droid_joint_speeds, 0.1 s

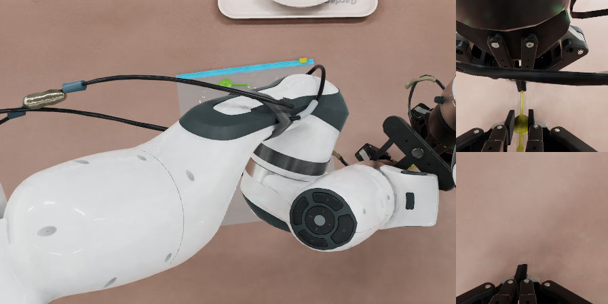R joints 56 4 -19 -159 6 163 83, 309 -300 45, 0 0 -100, -77 -63 0, 2. L joints -86 55 19 -88 38 177 -65, 274 -259 47, 41 -51 -75, -78 -63 0, 20. Camera -1 0 865, 35 3 -94, 3 -100 -2

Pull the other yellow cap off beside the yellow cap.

[0.00, 0.00, 0.00, 0.00, 0.00, 0.00, 0.00, 1.00, -0.27, -0.17, 0.26, -0.36, 0.04, 0.16, -0.17, 1.00]
